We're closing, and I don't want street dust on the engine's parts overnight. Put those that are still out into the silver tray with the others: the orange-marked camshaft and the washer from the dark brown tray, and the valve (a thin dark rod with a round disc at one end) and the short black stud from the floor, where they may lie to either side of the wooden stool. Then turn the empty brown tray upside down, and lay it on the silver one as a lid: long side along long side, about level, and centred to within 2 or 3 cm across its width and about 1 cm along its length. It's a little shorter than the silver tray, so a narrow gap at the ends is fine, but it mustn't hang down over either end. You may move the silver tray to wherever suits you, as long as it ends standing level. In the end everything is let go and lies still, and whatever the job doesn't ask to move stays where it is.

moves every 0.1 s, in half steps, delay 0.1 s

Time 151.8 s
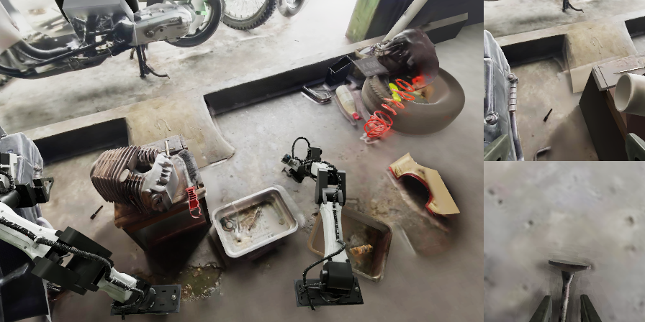C555 R560798441451579537553493585024 L354668354497556582600498505094

R504502500500500498477
R502502500500500498477
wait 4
R514476505504500498490
R525450510506500498490
R536436502
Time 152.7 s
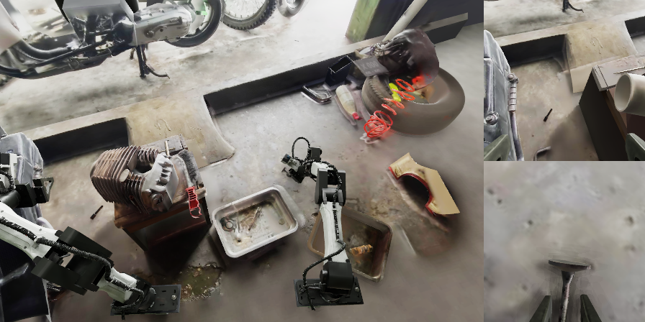C555 R560798441452579537553492585024 L354668354497556582600498505094

R540420501504502498490
R547394493502502498490
R551370491504500498490
R543350489508496499490
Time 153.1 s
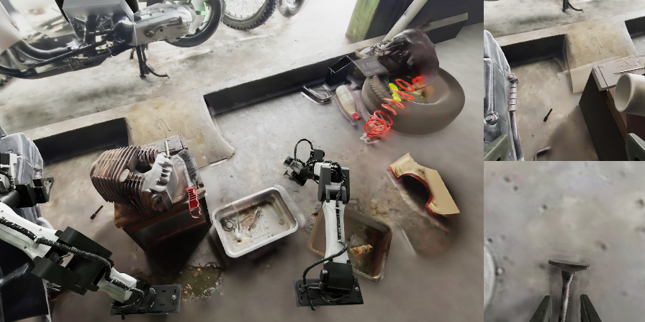C555 R563795435452581533554497584024 L354668354497556582600498505094

R535344484510492497490
R506368472510480497490
R479392458508472499490
R467420458506470498490
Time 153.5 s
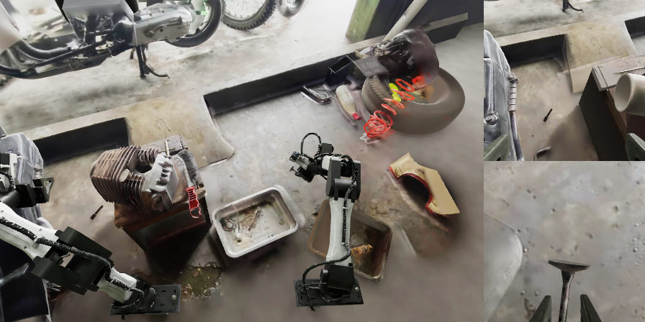C555 R566779431453581533551494586024 L354668354497556582600498505094

R460438445504466500490
R448444440506460500490
R448442442506462500490
R446440442508460503490
